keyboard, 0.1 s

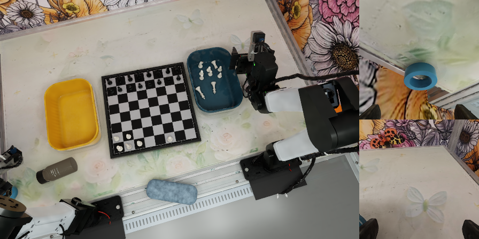R 238 701 472, -3 33 94, 100 -4 4, 92. L -551 726 5, -13 96 -23, 84 -2 -55, 76. Camera 792, 0 96 29, 100 0 0

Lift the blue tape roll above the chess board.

L> x1
